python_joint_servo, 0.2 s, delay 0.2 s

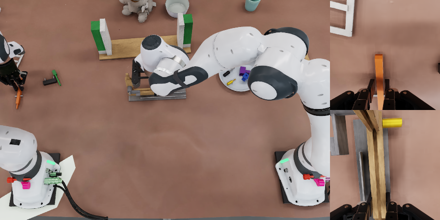R joints 54 40 4 -99 -5 138 -29, 345 35 20, 0 -1 -100, 100 1 0, 24. L joints -12 16 28 -144 -5 143 19, 369 665 22, -26 -1 -97, 4 -100 0, 21. Camera -298 -1 1232, 41 1 -91, -1 -100 -1
right.servo_j([0.943, 0.697, 0.071, -1.728, -0.079, 2.406, -0.503])
right.gripper.move(0.024)
left.servo_j([-0.210, 0.275, 0.484, -2.512, -0.094, 2.494, 0.336])
left.gripper.move(0.021)

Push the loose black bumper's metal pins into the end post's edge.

right.gripper.move(0.000)
left.servo_j([-0.258, 0.148, 0.514, -2.499, 0.026, 2.378, 0.323])
left.gripper.move(0.022)
